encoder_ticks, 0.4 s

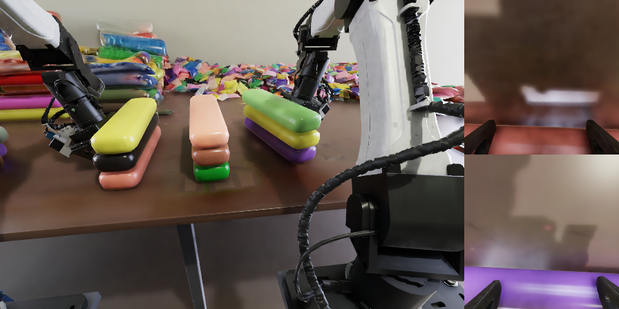R joints -12 131 107 -71 -16 59, 424 -254 33, -2 29 -96, -95 -30 -8, 93. L joints 6 116 79 -56 19 -84, 357 200 15, -2 -33 -95, 100 1 -2, 93. Camera -103 -40 265, 86 -8 -51, -10 -99 -1
1914,3539,3267,1244,1861,2722,93,2117,3370,2941,1415,2264,1093,93

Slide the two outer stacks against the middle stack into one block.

1955,3551,3232,1211,1840,2726,94,2083,3357,2924,1436,2292,1058,94
